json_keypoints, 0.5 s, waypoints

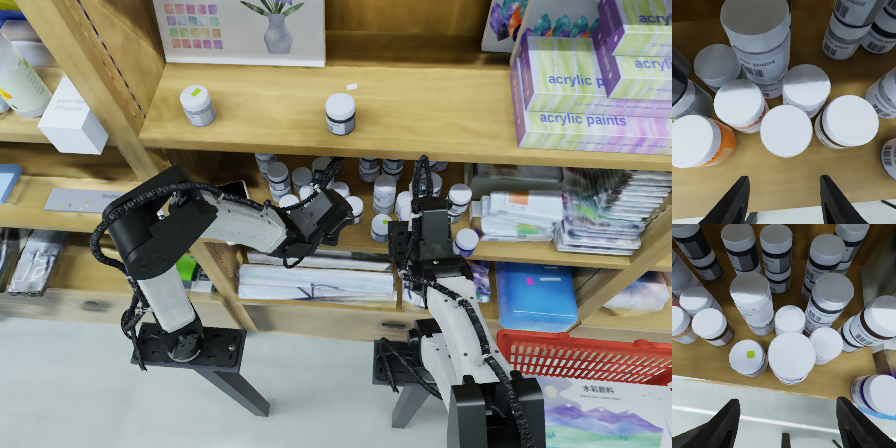R 249 -191 132, 73 10 -68, 13 -99 0, 69. L 294 2 71, 69 -6 -72, -9 -100 -1, 51. Camera -214 -112 946, 49 8 -87, 9 -100 -4
{"right": {"points": [162.0, -202.7, 212.9, 243.5, -146.8, 131.5, 255.4, -235.1, 131.6]}, "left": {"points": [211.6, 8.8, 158.1, 290.7, -33.0, 70.7, 297.4, 37.3, 71.6]}}

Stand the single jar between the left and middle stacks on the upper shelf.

{"right": {"points": [176.2, -201.3, 210.6, 263.8, -144.5, 136.5, 275.6, -233.2, 136.5]}, "left": {"points": [219.1, 4.1, 151.2, 300.6, -36.7, 65.8, 305.6, 32.4, 65.7]}}
